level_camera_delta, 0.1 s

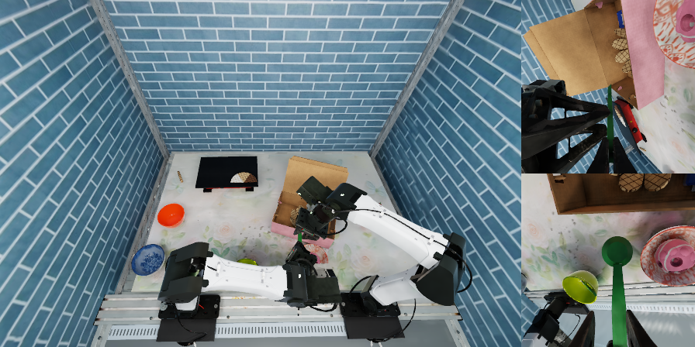R 139 696 318, -34 94 -1, 88 32 -34, 29. L 131 691 277, 16 43 89, -36 86 -36, 5. Camera 889, 1 77 64, 100 -1 0

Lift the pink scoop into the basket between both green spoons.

R520466505504502497501 L497501495501503507495
